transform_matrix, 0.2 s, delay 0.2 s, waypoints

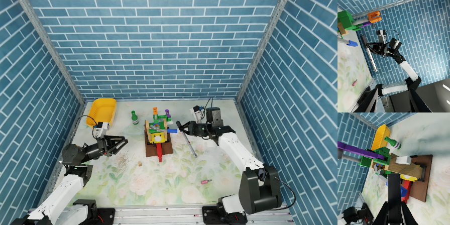R 349 -124 212, 39 78 -50, 31 -62 -72, 18. L 232 137 304, 32 -94 13, -28 4 96, 45. Camera -126 -45 914, 64 -1 -77, -2 -100 0
right matrix: 0.867 0.311 0.389 0.349 -0.127 -0.617 0.777 -0.124 0.482 -0.723 -0.495 0.212; gripper: 0.018
left matrix: 0.906 -0.282 0.315 0.232 0.338 0.036 -0.940 0.137 0.254 0.959 0.128 0.304; gripper: 0.045

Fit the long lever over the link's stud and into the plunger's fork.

right matrix: 0.880 0.310 0.361 0.320 -0.199 -0.450 0.871 -0.073 0.432 -0.838 -0.334 0.252; gripper: 0.000
left matrix: 0.925 -0.222 0.309 0.240 0.334 0.085 -0.939 0.099 0.182 0.971 0.153 0.312
